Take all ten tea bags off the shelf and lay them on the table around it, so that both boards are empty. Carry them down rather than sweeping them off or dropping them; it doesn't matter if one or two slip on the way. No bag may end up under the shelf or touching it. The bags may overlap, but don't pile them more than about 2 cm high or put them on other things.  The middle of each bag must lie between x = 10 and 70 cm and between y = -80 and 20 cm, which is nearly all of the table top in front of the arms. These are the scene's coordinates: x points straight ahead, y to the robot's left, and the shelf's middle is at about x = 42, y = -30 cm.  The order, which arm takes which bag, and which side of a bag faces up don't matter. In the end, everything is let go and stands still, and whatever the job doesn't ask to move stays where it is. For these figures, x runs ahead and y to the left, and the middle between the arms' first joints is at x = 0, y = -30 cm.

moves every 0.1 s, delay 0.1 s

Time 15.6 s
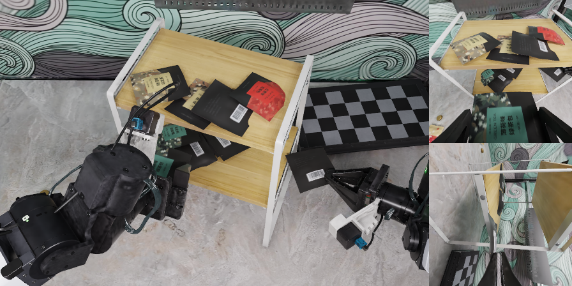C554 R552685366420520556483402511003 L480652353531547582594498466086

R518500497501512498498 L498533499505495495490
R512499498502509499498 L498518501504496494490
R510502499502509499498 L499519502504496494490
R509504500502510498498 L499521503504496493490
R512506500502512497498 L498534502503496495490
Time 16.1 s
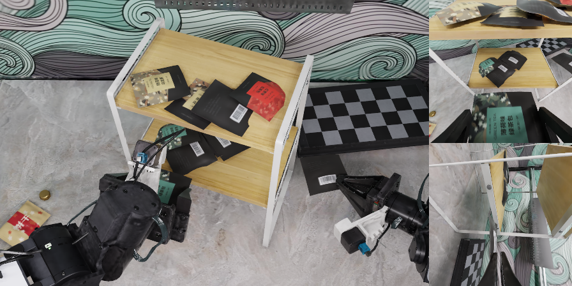C554 R557687365426523564484403516003 L480665352529546584595498468086

R510499502504510497498 L499524501503497496490
R509501502504510496498 L500522502503497495490
R508506503504510496498 L500524504503497495490
R508511502503511496498 L498536504502496496490
R508505503504509496498 L498528503501497497490
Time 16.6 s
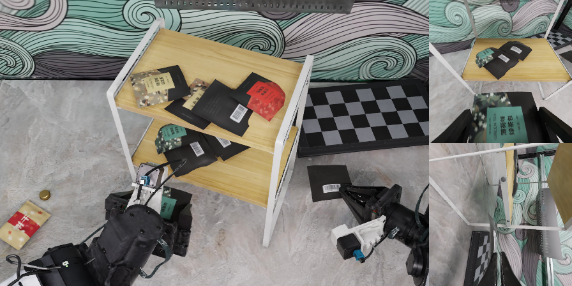C554 R560693364434528570483404522003 L480677352528545585595498470086

R506504504504509496498 L498527503501497497490
R504506504504510495498 L498528503501497496490
R503513502503511495498 L497539503500497497490
R504506503504509496498 L497530502500497497490
R505505505504509496498 L497528502500497497490
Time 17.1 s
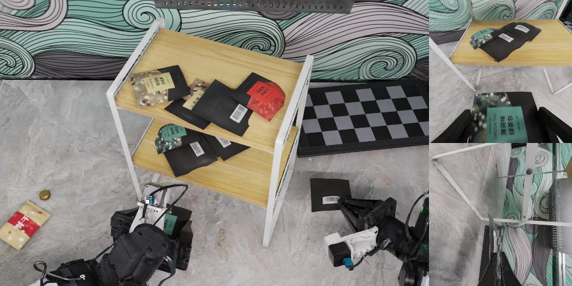C554 R561703362444536575482407531003 L479695352526548584596499471086

R505507506504509495498 L497527502501497495490
R503515504501509495498 L495538501499497497490
R504510504502508496498 L494530500499497498490
R505508506503509496498 L495527500499497497490
R505509506503509496498 L496527500500497495490
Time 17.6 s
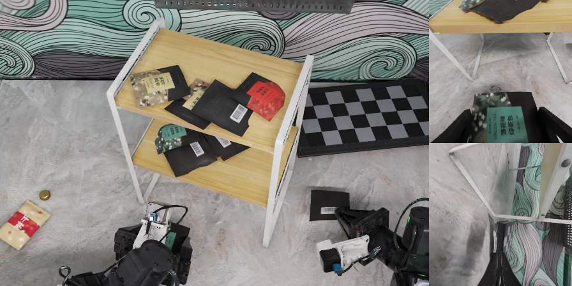C554 R561710361451542576480409537003 L478708351524551583596500472086

R503512505502509496498 L494536498499497496490
R504506506503508497498 L494531497498498497490
R504501507504508497498 L497521499499498496490
R504498508505507497498 L499515501500498495490
R503499507505506498498 L498518500499499496490
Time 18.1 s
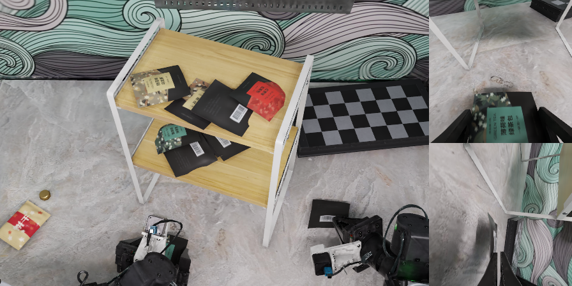C554 R562718361459549577480413545003 L477720350523553582597499474086

R503499506504506498498 L496519498498499497490
R503497506505505498498 L497515498499499497490
R502494506506504499498 L497511499499499497490
R502494506506504499498 L496511499
R501494506506504499498 L495511498
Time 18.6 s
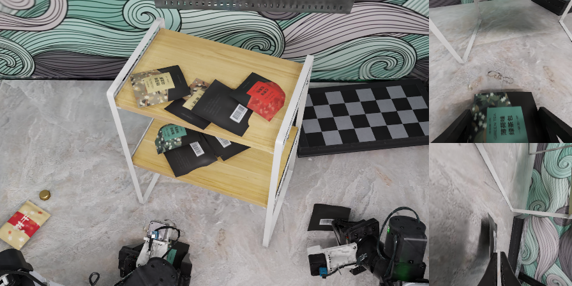C554 R562722361464552577479415548003 L477726350523554581597498474086

R501495505505504499498 L495512498
R502497504504503499498 L495513498498499499490
R502497503504503500498 L495509498
R502496502503502500498 L495506499
R501496501503502500498 L495503499
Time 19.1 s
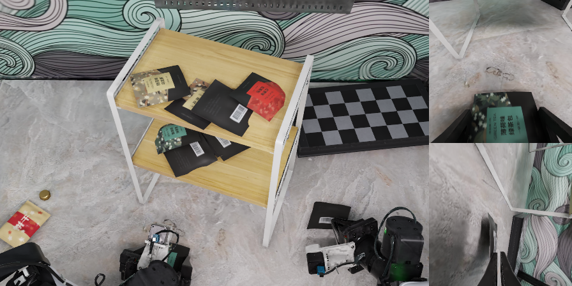C554 R562722362466551579479414547003 L477729350523554581596498474086

R501496501503502500498 L494504498
R501496501503502500498 L494505498
R501496501503502500498 L494505498
R501496501503502500498 L494504499
R501496502 L496503499
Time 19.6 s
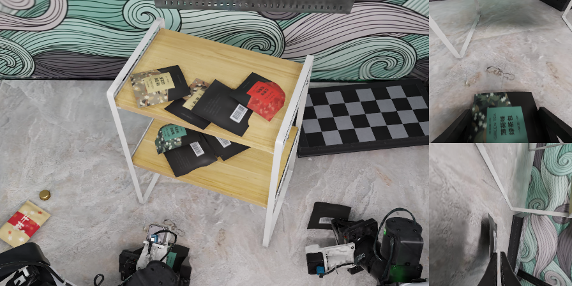C554 R562722361466551579480414547003 L476729350523554581597497474086

R501496502 L498502499
R500496502
R499496502
R499496502
R499497501
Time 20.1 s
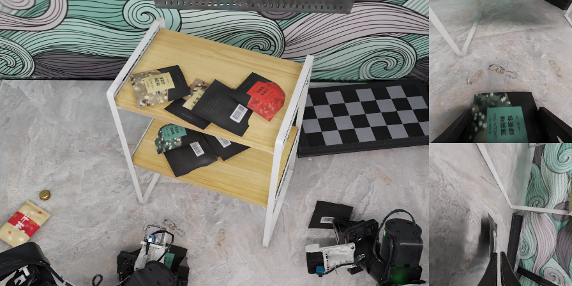C554 R563722362468550581481413546003 L476730350523555580597496475086

R499498501
R499498501
hold
hold
hold
R499505501495499498540 L500499500500500500514
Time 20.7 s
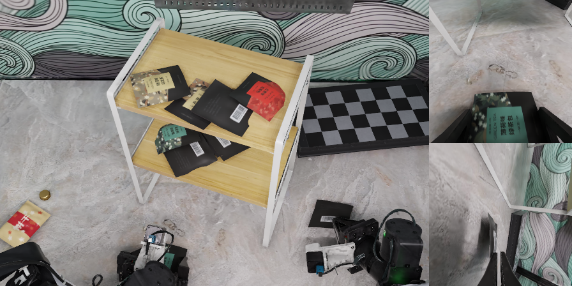C554 R563721362468549581481413545003 L476730349523555580597496475086

R499511501489499495540 L500497500500500500505
R502510497483499493540 L500490500503504506500
R505508492479500491519 L501482500506509512500
R511509477482501492512 L502473503510512517500
R514514464484500493500 L501470506511514520500
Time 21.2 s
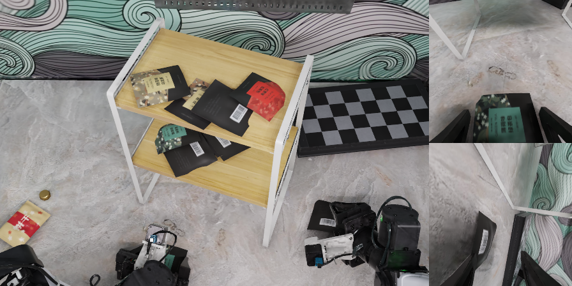C554 R562720363470558576476419553058 L476727350524553581596501471090

R512516464486500495500 L501471508512514523500
R509513472489500497500 L502471510512514525500
R504509480491500498500 L504468512512514525500
R503505484493500499500 L504466513513514525500
R503502486494500499500 L504465513513514525500
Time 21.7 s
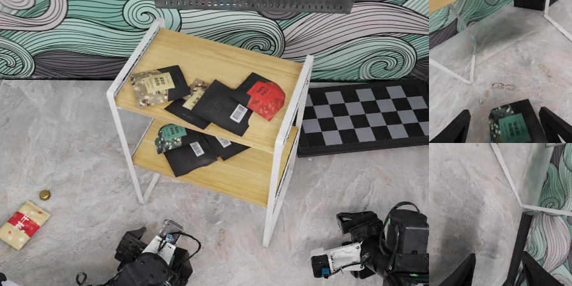C554 R565720356472565571474424559059 L478717352527548584586528456090

R504500487495500499500 L504466512513514525500
R504498488496500499500 L504466511512514525500
R504496490496500499500 L505465511512515525500
R503494491497500500500 L505464511512515524500
R503492492497500500500 L505464511512515524500
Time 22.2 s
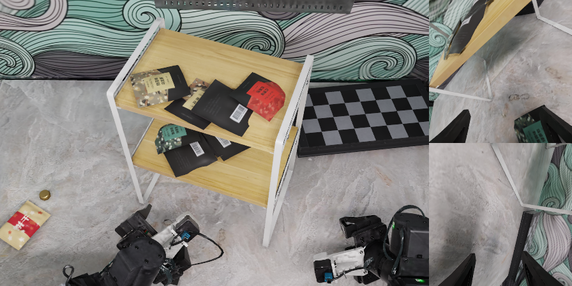C554 R565718353473566570474425561059 L479707355528543586568554451090

R503489493 L506466511512515524500
R502487493 L508466512512515524500
R501486493498500500500 L509468515513515524500
R501487492 L510469517513515523500
R501487492498500501500 L512476524513515521500
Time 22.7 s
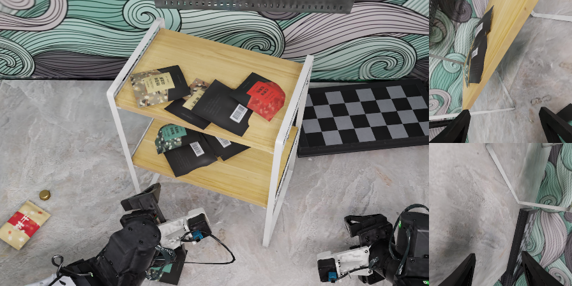C554 R566713351474566571474425561059 L480697360530539587538579451090

R502488492 L515482529512514520500
R501490493 L517489531509511514500
R500492494 L518489528507508507500
R500495494 L517484524506505501500
R500496495498500501500 L515482521506504498500
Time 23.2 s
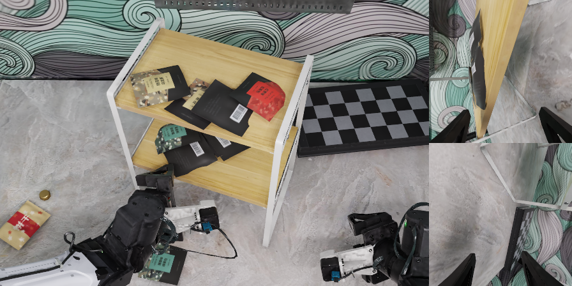C554 R567709350475566571475425561059 L483697370531540586514587454090

R500495496 L512483519505503497500
R500495497 L510484516505502497500
R500495497 L509485515504502497500
R500495498 L510485514504502497500
R500494498 L509485514504501497500
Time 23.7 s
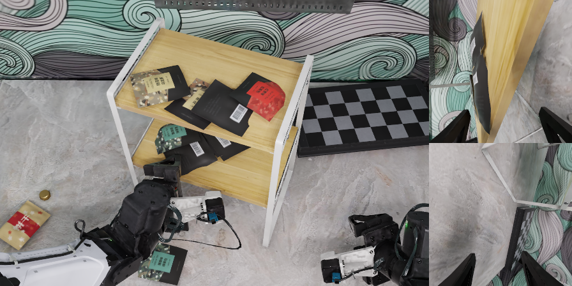C554 R567709349475566571475425561059 L486697375533539586513588455090

R501494498 L509486514504501497500
R501494498 L507486511504501497500
R501495498 L506485509504501497500
R500495499 L505484507504501497500
R500496499 L505484507504501497500
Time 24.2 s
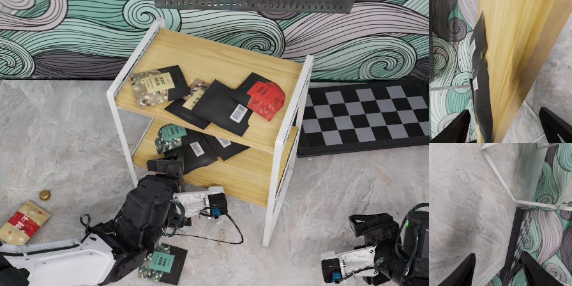C554 R567708348475566571475425561059 L487698377533539586513588455090

R500496499 L505484507503501497500
R500497499 L505485506503501497500
R500499498 L504487505503501498500
L502494502
L501498501
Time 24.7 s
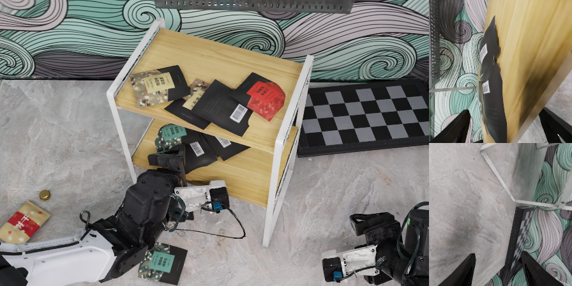C554 R567707348475566570476425562059 L488694379534536587515589457090

hold
hold
hold
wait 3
L500515500500500500480
L500530500500500500480
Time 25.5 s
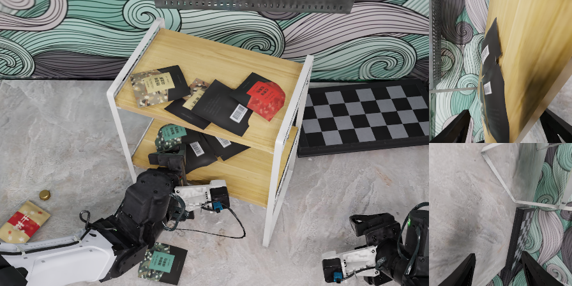C554 R567707348474567570476425562059 L489694379535535587515589458085

L499530499499500500489
L497529497
L497523496
L493523486
L489523477496500502500
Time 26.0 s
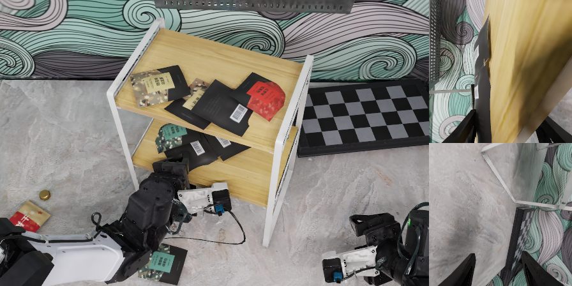C554 R567707348474567570476425562059 L490698381535531588518590461070

L486523469495500504500
L484523465493500505500
L488513471493500505500
L491504480493499505500
L491497487499500507500
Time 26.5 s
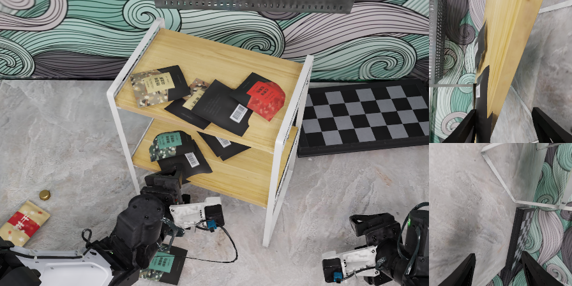C554 R567707348474567570476425562059 L487698374537530588517591462070

L491491490506501509500
L491486492512503511500
L490484493515503513500
L491479494517503513500
L492474495519502512500
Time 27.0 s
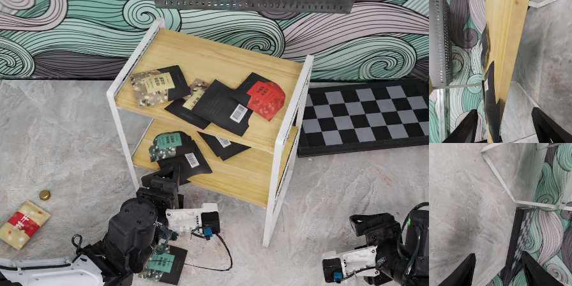C554 R567707348474567570476425562059 L485695372536527589508594468070

L493480495515501508500
L494487495509500505500
L495494496505500503500
L495497496
L495499496
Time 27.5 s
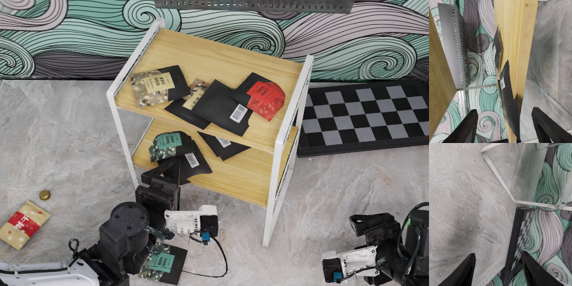C554 R567707348474567570476425562059 L485689371538517591498599483070

L495501495
L495501496
L497500498
hold
hold
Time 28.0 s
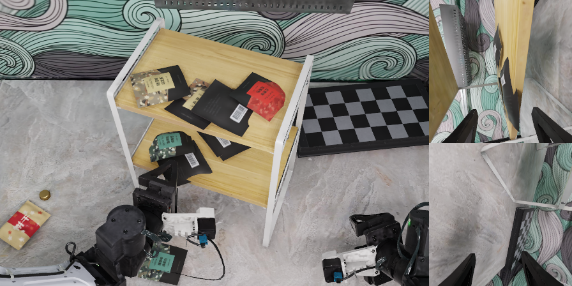C554 R567707348474566570476425562059 L483689370537516591497599484070

hold
hold
R500500500500500500512 L500501500499500499460
R500500500500500500512 L500501500499500499460
R500500500500500500507 L500501499499500499460
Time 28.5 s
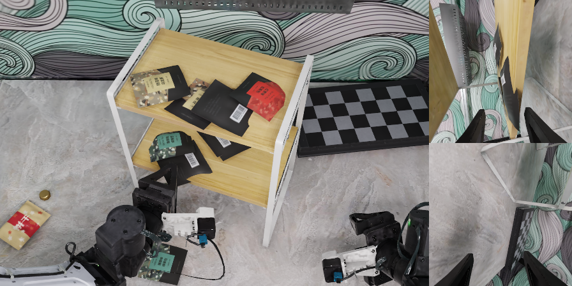C554 R567707348474566570476425562065 L483688371537515592497599485050

L500500499499500499470
L500500500499500499480
hold
L500503500
L500503500
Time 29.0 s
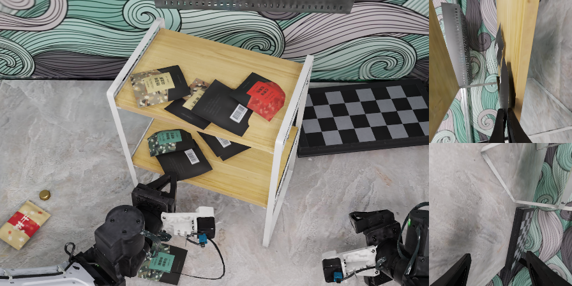C554 R567707348474566570476425562071 L483688370537515592498599485003

R499498500 L504494496
R499497500 L508484492
R497494500501501500500 L516481484
R495493499 L525480478
R493491497500502501500 L524484473
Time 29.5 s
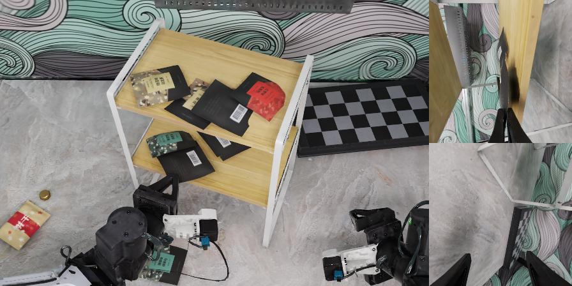C554 R567706349474566571476424561071 L484685368537516591498599484003

R492489497499503502500 L518488472499497501498
R490488495498505502500 L504485470499494501498
R489487494497505502500 L494479467499493500498
R490489493496506502500 L488479469498492500498
R488485492496507503500 L482488468497492501498
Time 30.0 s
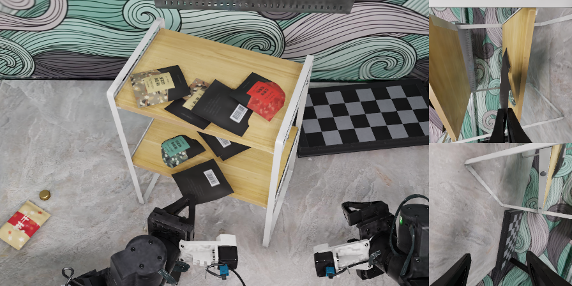C554 R561697349472561574476421556071 L492679352539516591498599483003

R484481490496507503500 L480500467494491504498
R487484491497507503500 L482506474495492505498
R487483491497509503500 L481518479494492506498
R486485490497509503500 L481528483494491506498
R482481489497509503500 L482534481493492506498
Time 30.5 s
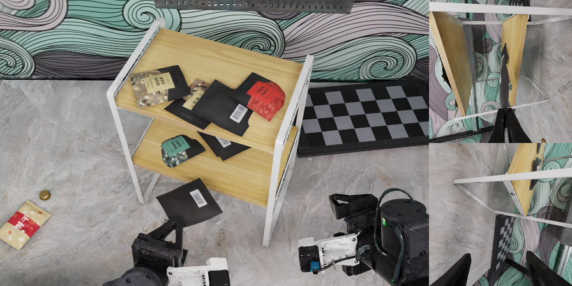C554 R552687346470559575479419555071 L487677340533520592499598479003

R482478490499510503500 L483542484493493505498
R483478491499511503500 L484545489492493504498
R482480491499511503500 L485548492492492504498
R493490496498512502500 L490535495495494503498
R492489497499512502500 L493535497494495503498
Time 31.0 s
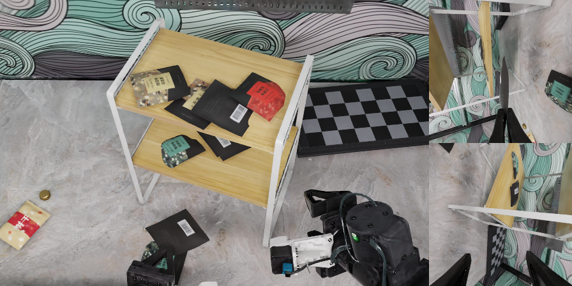C554 R538675341466554577484416553071 L482693335526532591496595468003

R489486497501512502500 L494537500494494502498
R479479496502511503500 L496545501492494503498
R487485498502510503500 L496535501494495502498
R489484503503513503500 L499533502493495499498
R487484504503514503500 L502534504492494497498
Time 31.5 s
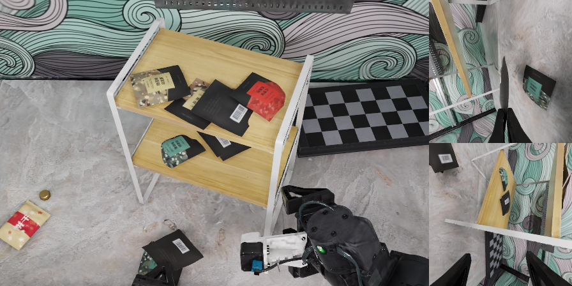C554 R528668339468553579490415552071 L480708334519541589492591460003

R478475503505513505500 L502543505490493499498
R486480503504511505500 L503532503493495499498
R488482508504513504500 L505515502496497497498
R485480512505514504500 L507501501499499495498
R476476514506514505500 L507498502500499496498
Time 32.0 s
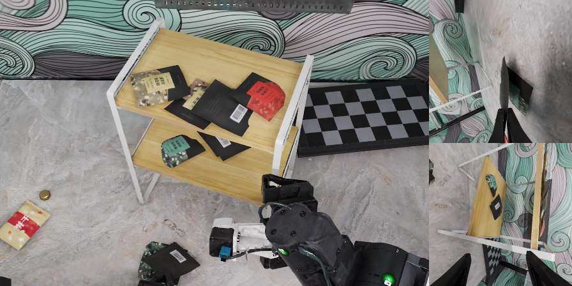C554 R518660341472548583499413550071 L479720335513549586494587451003

R484484510504512504500 L505498502
R487484516505514505500 L504499502
R486482522506515506500 L504499501
R480480527506517506500 L504499501
R484487534506516506500 L502500501
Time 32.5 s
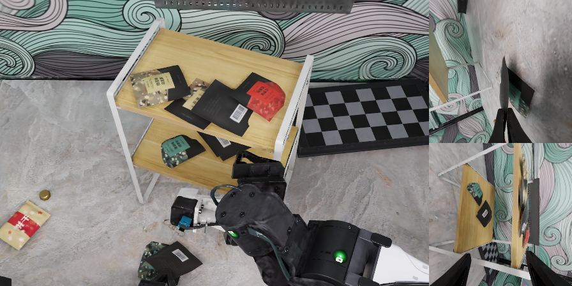C554 R509653346478543588508411546071 L479720335513549586497587451003

R491492539505516506500
R499496536505514505500
R500497533504510504500
R499498527504506503500
R498499524503504502500
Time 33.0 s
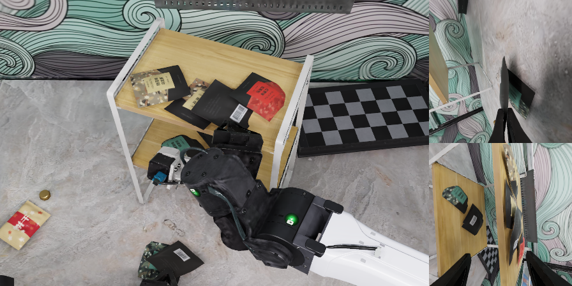C554 R503651360490539592519410540071 L480720335513549586497587451003

R497500521503502501500
R494501517
R494501514
R494502512
R495502512
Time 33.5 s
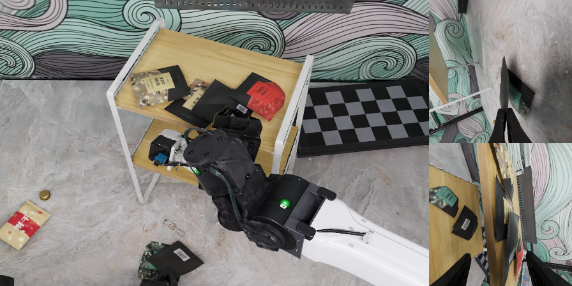C554 R503651366491537592520410538071 L480720336513549586497587451003

R496502512
R496502512
R496502509
R496502505
R497502503
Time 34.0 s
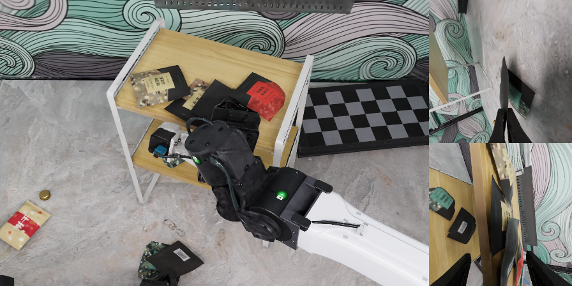C554 R503651370491537592520410538071 L480720336513549586497587451003

R497502503
R497502503
R497502503
R498502502
hold
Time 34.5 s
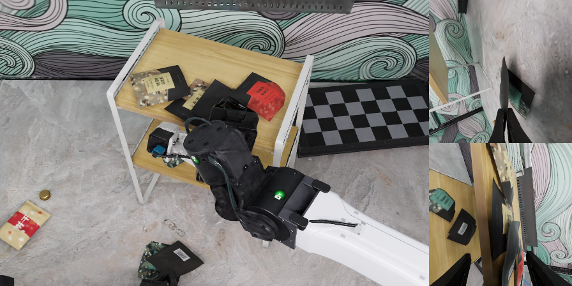C554 R502651370491537593520410538071 L480720336513549586497587451003

hold
hold
hold
hold
R502514501 L500506500494500501540
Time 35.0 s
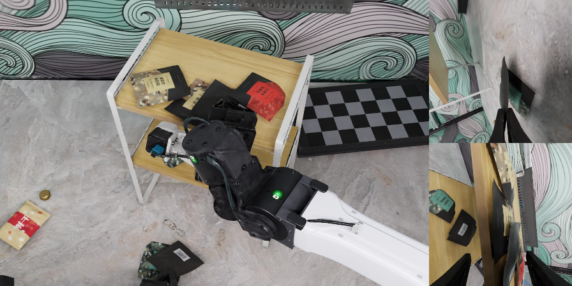C554 R502652370491537593521410538071 L480720336513549586497587451003

R501530502 L500513501488501502540
R501531501 L501512500489501502540
R502526500 L502508493485501502530
R502523498 L502505487481502502522
R499524488497499497500 L500500479483501501508
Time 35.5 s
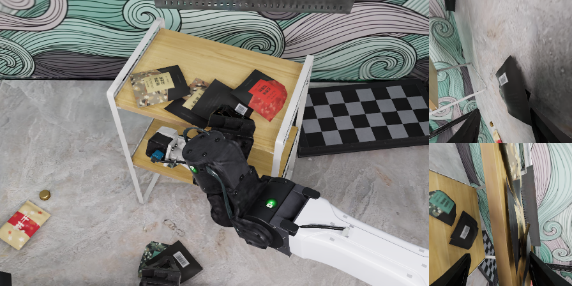C554 R501656371492533594523409535071 L479722336512556582495583444063

R496524478495499496500 L496496471487500500500
R496524471494500495500 L491489482494502498500
R494524464493499494500 L489481497499503495500
R497517471493498494500 L489475517503502492500
R502510481493498493500 L490475528505503493500
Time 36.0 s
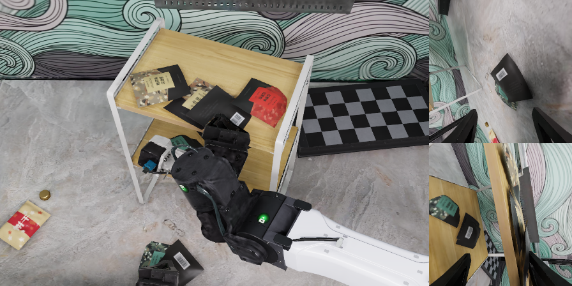C554 R499656367493530595527409531072 L480719331515565575496576435071

R504505488493498494500 L496478529505505494500
R506500490497498491500 L501477530506508493500
R507495490501498490500 L505474530507510491500
R508491490504498489500 L506472531508510490500
R511486491507499488500 L507469531510512490500
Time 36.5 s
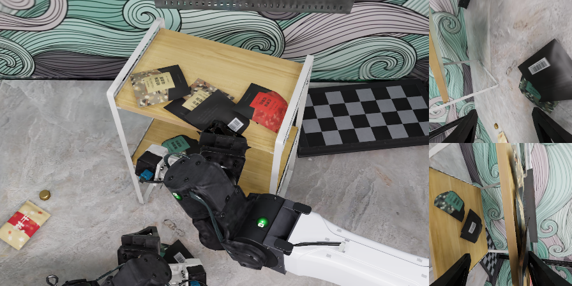C554 R499656363494533594520408533072 L473709346520557579505580441071

R514481491509500488500 L508466531511513490500
R514480492510501489500 L508465530511513490500
R514479492510501488500 L511464532512514490500
R513479492511502488500 L513463534512514490500
R513481492510502488500 L515464533512514491500
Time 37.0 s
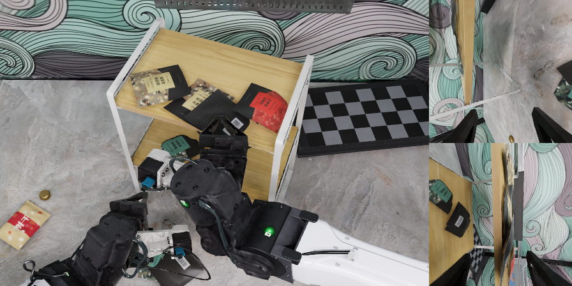C554 R502650362498524597506403524072 L470701360529548583508585448071

R510485493507501492500 L523468535511513491500
R508490494504501495500 L528474535509512492500
R507494495502500498500 L528479530508510493500
R506497495 L525482526507508494500
R505498495 L521482522506506495500
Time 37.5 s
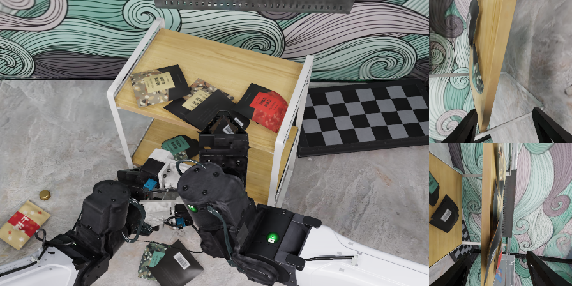C554 R503647362501517599499401517072 L474698372537542583509587452071

R505499495 L519483520506505495500
R504498495 L516484518505504496500
R502499497 L514486514504504496500
L513487512504503496500
R500503500 L512488511504503496500
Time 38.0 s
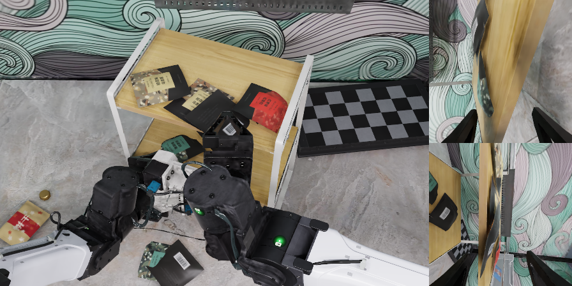C554 R504645360500516599499401516072 L478697379540540583509588453071

R500502500 L512489511503503497500
L512488511503503497500
L511487510503503497500
L509489507503503497500
L507490504503503497500
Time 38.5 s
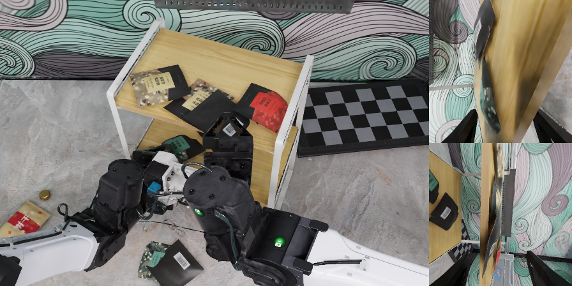C554 R504646360501516599498401516072 L481697383541539583509588454071

L507490503503503497500
L507489502503503497500
L507489502503503497500
L507490502503503497500
L506491502502502498500
